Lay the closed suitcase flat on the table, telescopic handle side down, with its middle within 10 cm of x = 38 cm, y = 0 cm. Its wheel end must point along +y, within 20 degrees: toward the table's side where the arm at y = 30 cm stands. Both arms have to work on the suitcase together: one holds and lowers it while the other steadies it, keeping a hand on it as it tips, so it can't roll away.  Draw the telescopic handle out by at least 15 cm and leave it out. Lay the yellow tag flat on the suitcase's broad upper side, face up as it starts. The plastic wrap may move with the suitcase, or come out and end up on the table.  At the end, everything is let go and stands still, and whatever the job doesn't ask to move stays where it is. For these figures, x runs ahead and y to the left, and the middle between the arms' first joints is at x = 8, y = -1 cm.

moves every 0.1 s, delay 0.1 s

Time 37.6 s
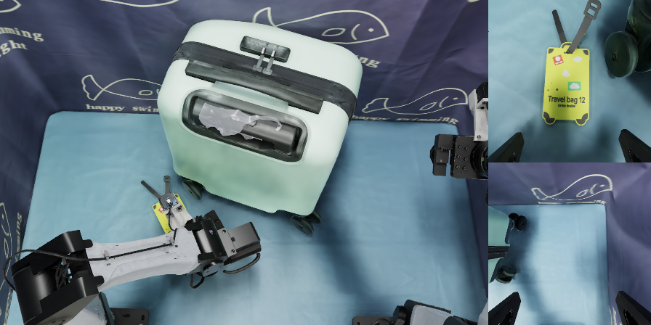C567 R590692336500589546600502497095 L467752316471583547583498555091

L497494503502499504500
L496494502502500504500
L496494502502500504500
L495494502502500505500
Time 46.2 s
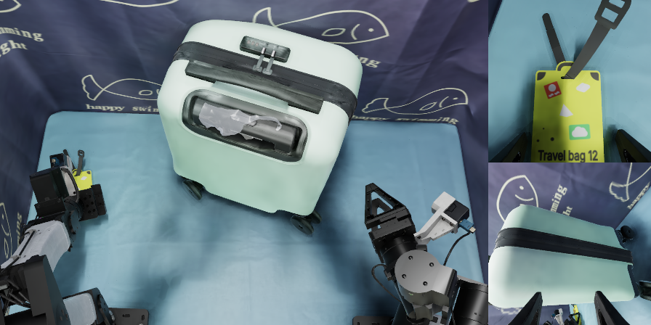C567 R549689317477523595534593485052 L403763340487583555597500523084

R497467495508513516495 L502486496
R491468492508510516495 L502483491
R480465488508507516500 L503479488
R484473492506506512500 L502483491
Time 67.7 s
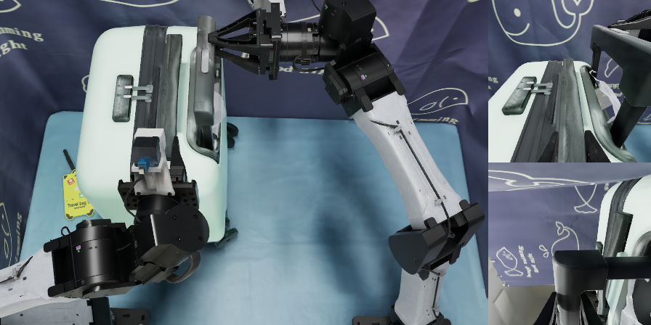C567 R484644357400501499501600498023 L469659326500516599600499500026

R498501497 L504504498
R498501497 L504504498498503501490
R499501498 L503504498498503501490
L504504498498503501490
R500501499499499499526 L503504498498503501490
R499501499499499499526 L504504498498503501490
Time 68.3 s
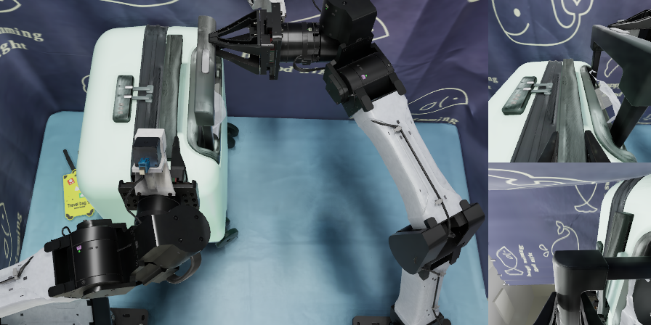C567 R485644357400501498501600499024 L469659326500516599600499500026

R499501500499500499522 L503504498
R495513516496506498500 L503504498
R493516518495507497500 L502504499
R493515518495506497500 L502504499
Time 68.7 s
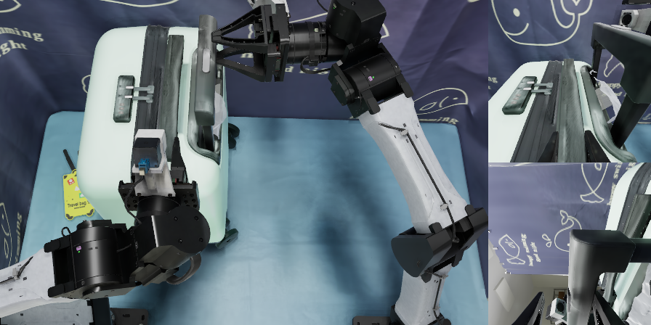C567 R486640352400499492499600502048 L469660326500516599600499500026

R494515518495506497500 L502504499
R492515515495510498500 L502504499
R491515512496513498500 L502504499
R488516507496519498500 L502504499
R489512501496524499500 L502504499
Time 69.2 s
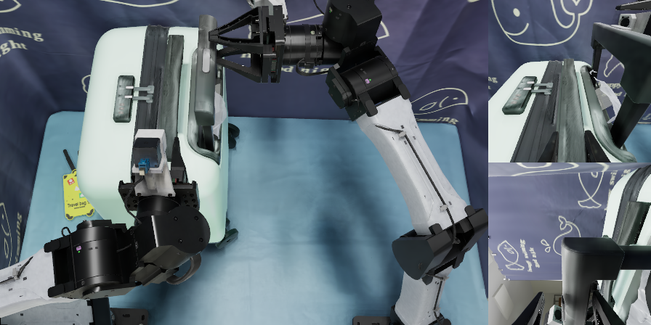C567 R484643354400500498500600500048 L469660326500516599600499500026

R491506499498528499500 L502504499
R493503502499530500500 L502504499
R494504510499532500500 L502504499
R495511517497533499500 L502504499
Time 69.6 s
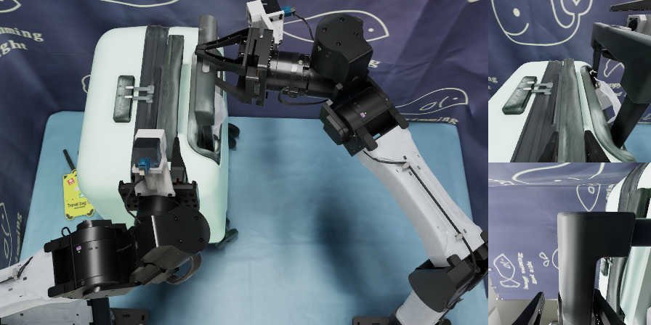C567 R481642348402499518500600501048 L469660326500516599600499500026

R495516520496534498500 L502504499
R496518521496534498500 L502504499
R499516519496530498500 L502504499
R502514518497526498500 L502504499
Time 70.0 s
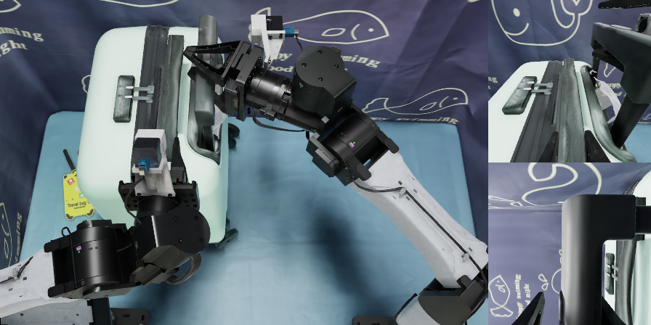C567 R477642348410499543500600501048 L469660326500516599600499500026

R505509518497520499491 L502504499
R504507514497513500491 L503504499
R502497510497508503485 L503504499
R501486508497505506490 L503504499
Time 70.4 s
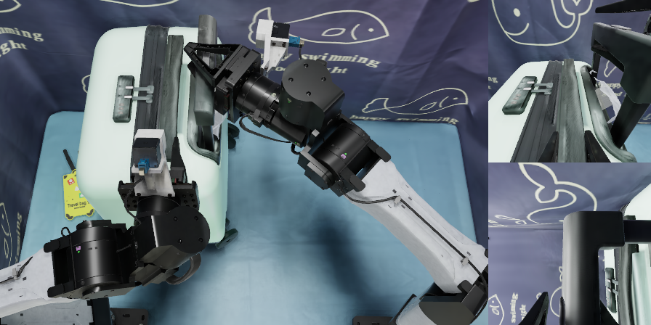C567 R478642350418499557500600501038 L469660326500516599600499500026

R501470506497504512494 L503504499
R500453505499503518500 L502504499
R501439505501503523500 L504504500
R504428504502504527500 L505504500
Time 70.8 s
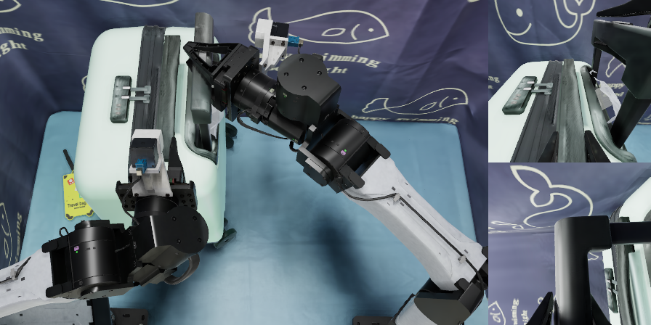C567 R477641351418502558499600495031 L468660326499516599600499501026

R506428503504504526500 L507504500
R508433502505504523500 L508504499499503501490
R508443502505504519500 L509504499499503501490
R508452502505504516500 L509504499499503501490
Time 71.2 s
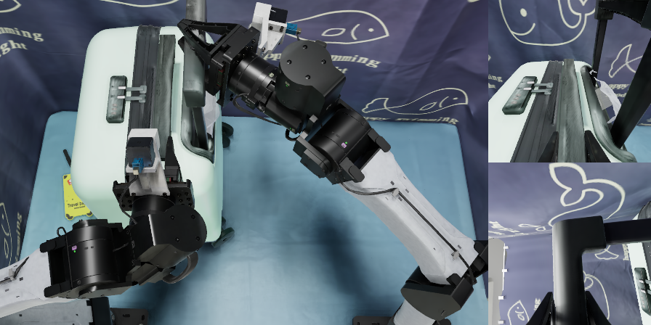C567 R476629352419493558487599494031 L467660326498516599600499502026

R507461502505504514500 L508504499499503501490
R507467502505504513500 L507503499499503501490
R507470502505504512500 L507503499499503501490
R507469502505503512500 L508504499499503501490
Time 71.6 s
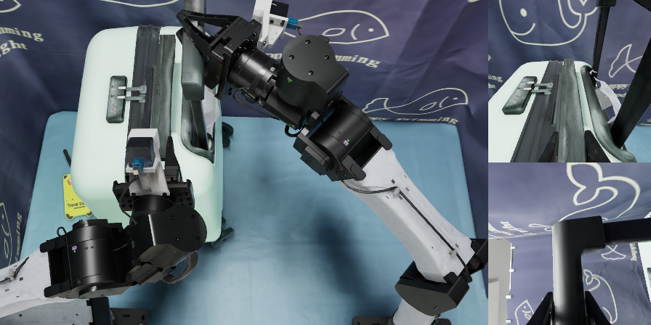C567 R476626352420491559484599494031 L467660326498516599600499502026

R507469502505503512500 L508503499499503501490
R507470502505503512500 L508503499499503501490
R507471502505503511500 L507503499499503501490
R507474502506503510500 L507503499499503501490
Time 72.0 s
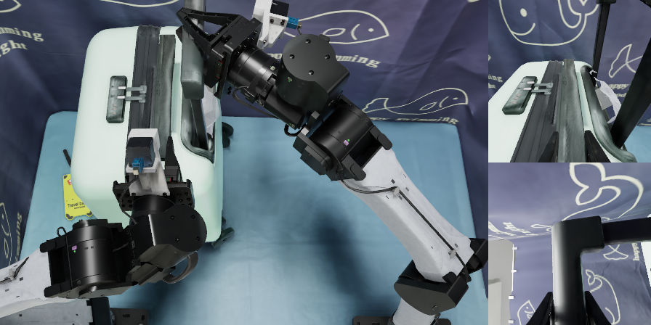C567 R476625352420490559483598493031 L467660326498516599600499502026

R506475502506503509500 L507503499499503501490
R506479502505502508500 L508503499499503501490
R505483501505502506500 L508503499499503501490
R503487499504501505500 L507503499499503501490
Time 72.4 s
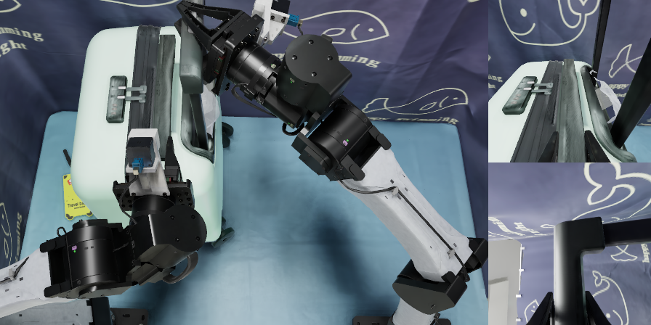C567 R476622352421484560477597496031 L467660326498516599600499502026

R503491499503500503500 L507503499499503501490
R502495499 L507503499499503501490
R502498499 L507503499499503501490
L507503499499503501490
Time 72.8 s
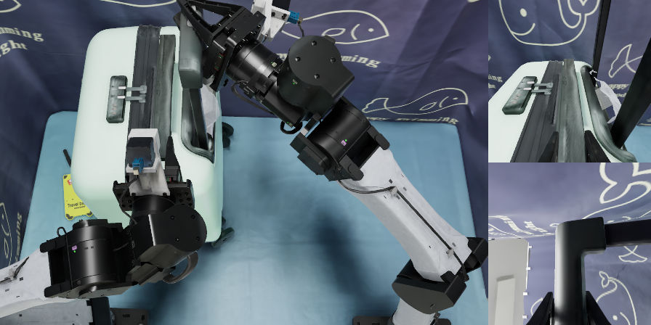C567 R477619352422480560474596498031 L467660326498516599600499502026

L507503499499503501490
L508504499499503501490
L507503499499503501490
L507503499499503501490
L507504499499503501490
L508504499499503501490
L508504499499503501490
R501502500 L508504499499503501490
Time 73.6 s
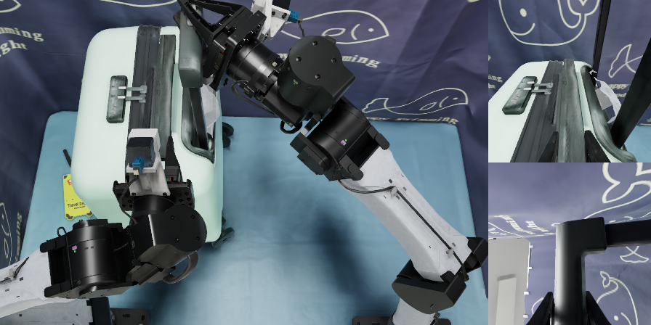C567 R477618352423479560473596499031 L467660326498516599600499502026

R501502500 L508504499499503501490
R501502499 L508504499499503501490
R501502499 L508504499499503501490
R502502500499501500470 L504503499499503502490
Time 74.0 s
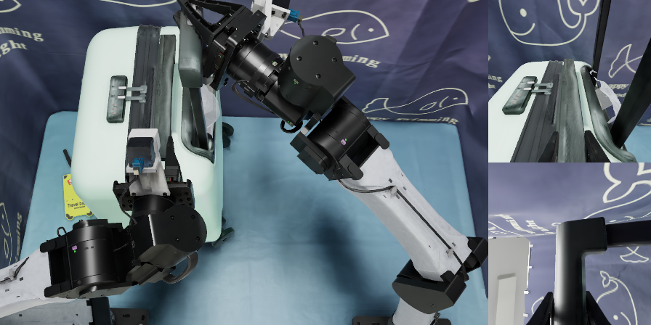C567 R477618352422479559473596499031 L467660326498516599600499502026

R502501501499501501470 L501502500499503504490
R506499501499501504475 L502501500498503507490
R508499501499500507475 L504498500498503509490
R514499501498500509475 L507497500498502510490
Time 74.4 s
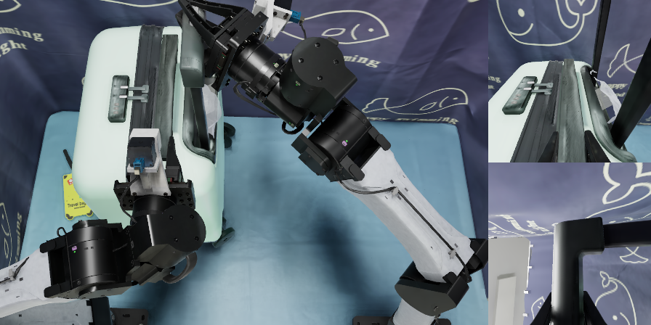C567 R478619352423478559473596500027 L467659326499516599600499501026

R517498502498500510490 L508495500499501511490
R520498502497499511490 L509493499500500513490
R523498502497498513490 L511493499500500515490
R527499503497498513490 L515494499500499516490
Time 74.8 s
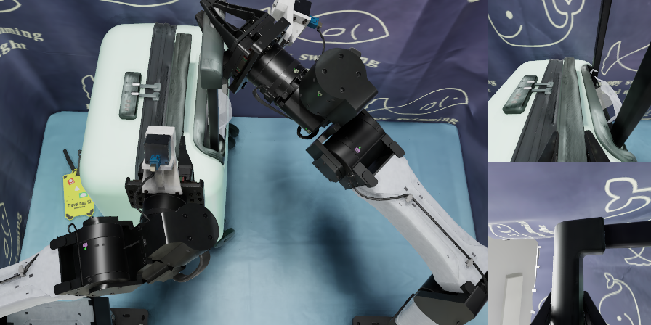C567 R485618351425473561467595502027 L472659326501518598600504499026

R530500503497497512490 L518495500501499517490
R532501503497497511490 L520497500501499518490
R534503503497497509490 L521498500501499518490
R537505503496498506490 L524499499501499518490
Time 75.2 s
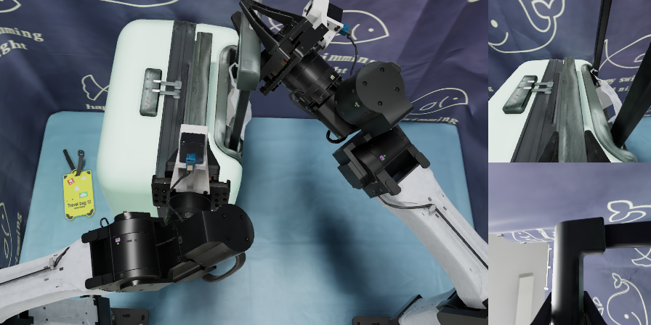C567 R497619351428467561460592503027 L481658326500518598599512498026

R539507502496498503490 L525501499501499518490
R527507502496498501490 L516501498501499516490
R528510503495499499490 L515503498500499517490
R530514505495500497490 L515504499500498518490
